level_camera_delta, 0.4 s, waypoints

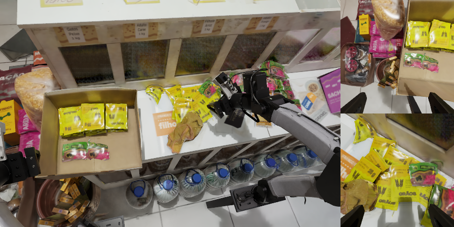R 264 677 421, -45 74 49, 69 -5 72, 91. L -333 558 133, -14 83 54, 96 -1 26, 90. Camera 815, 10 89 45, 99 -11 0

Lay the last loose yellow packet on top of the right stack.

R521524512501499502501 L500500500500500500501
